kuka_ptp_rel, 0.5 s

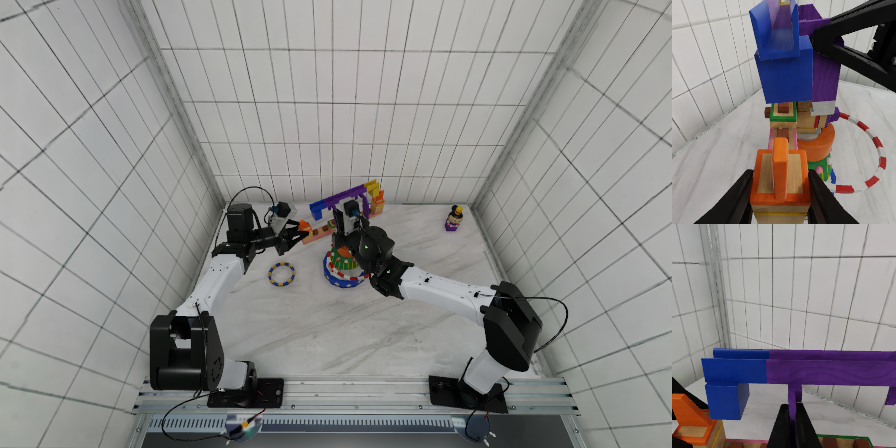R joints 56 97 69 30 22 -3, 385 59 334, 88 47 4, 47 -88 2, 4. L joints -1 81 59 -6 57 26, 373 158 277, 47 -85 -26, -88 -48 -3, 31. Camera -129 61 893, 65 0 -76, 0 -100 0

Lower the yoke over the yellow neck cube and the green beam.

R: PTP_REL {A1 0.17, A2 2.48, A3 -2.79, A4 5.86, A5 -0.06, A6 -0.12}
R: GRIP(0.0)
L: GRIP(0.0)
